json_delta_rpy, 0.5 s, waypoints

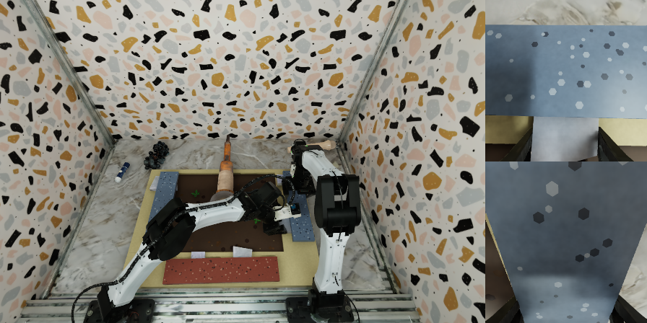R 386 -287 60, -5 0 -100, -1 -100 0, 76. L 274 -225 43, 0 -66 -75, -100 -2 1, 57. Camera -125 -61 897, 64 -2 -77, -2 -100 1

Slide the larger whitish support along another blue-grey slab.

{"right": {"position": {"x": 2.0, "y": 0.0, "z": 4.0}, "rotation": {"roll": 0.1, "pitch": -0.8, "yaw": 0.0}, "grip": 0.70}, "left": {"position": {"x": -17.1, "y": 0.7, "z": 2.3}, "rotation": {"roll": 0.7, "pitch": 0.4, "yaw": -1.2}, "grip": 0.48}}
